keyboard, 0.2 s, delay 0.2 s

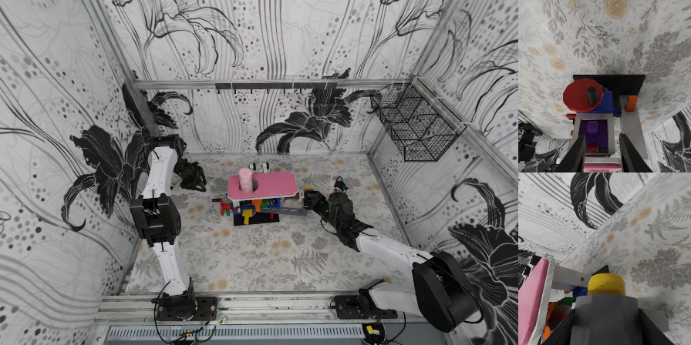R 205 734 487, -34 41 85, 68 73 -7, 57. L -225 697 515, 42 91 4, -8 -1 100, 31. Camera 895, 0 77 64, 100 1 0

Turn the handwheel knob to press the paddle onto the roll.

R> w9 q2 x41
